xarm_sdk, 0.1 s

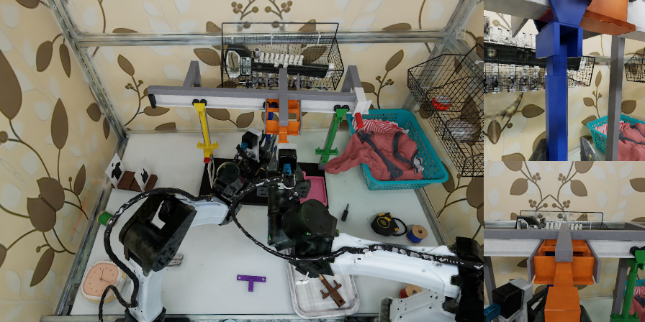R 279 -29 412, 99 -7 14, -7 -100 0, 22. L 443 -18 301, 77 -54 33, -58 -82 1, 25. Camera -115 49 881, 62 2 -78, 0 -100 -2
right.set_servo_cartesian([279.2, -28.8, 412.2, 0.9, -81.9, 174.8])
right.set_gripper_position(202)
left.set_servo_cartesian([442.8, -17.8, 301.5, 1.5, -70.9, 143.4])
left.set_gripper_position(226)

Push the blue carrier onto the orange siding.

right.set_servo_cartesian([279.3, -28.8, 412.2, 0.3, -81.9, 175.4])
right.set_gripper_position(158)
left.set_servo_cartesian([449.6, -46.4, 288.5, 0.9, -73.0, 144.6])
left.set_gripper_position(175)
